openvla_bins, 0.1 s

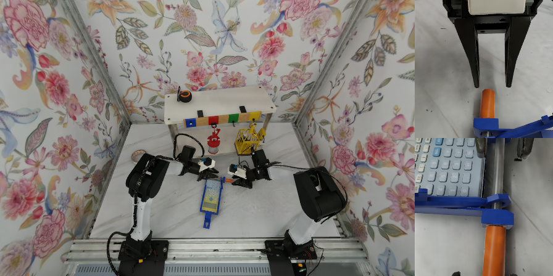R 137 219 910, -68 38 62, 15 -76 63, 33. L 45 186 908, 95 29 13, -16 77 -62, 23. Camera 878, -1 -64 -77

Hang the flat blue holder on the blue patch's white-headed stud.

127 126 119 132 127 117 155 119 131 122 122 119 125 66
